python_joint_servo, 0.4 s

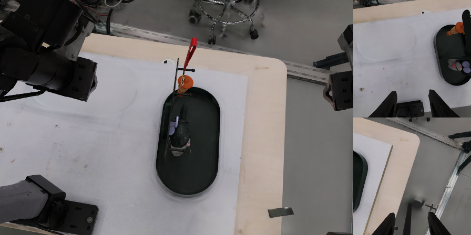R joints 6 77 79 -66 -5 -11, 305 -257 234, 42 14 -90, 31 -95 0, 47. L joints -24 65 86 -86 -5 -15, 212 239 287, 41 -7 -91, -12 -99 2, 47. Camera -87 7 827, 43 7 -90, 17 -99 0
right.servo_j([0.113, 1.336, 1.370, -1.148, -0.082, -0.184])
right.gripper.move(0.047)
left.servo_j([-0.411, 1.141, 1.492, -1.493, -0.085, -0.264])
left.gripper.move(0.047)

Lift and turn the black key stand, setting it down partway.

right.servo_j([0.348, 1.499, 1.198, -0.706, -0.133, -0.184])
right.gripper.move(0.046)
left.servo_j([-1.084, 1.113, 1.362, -1.540, -0.337, -0.976])
left.gripper.move(0.046)
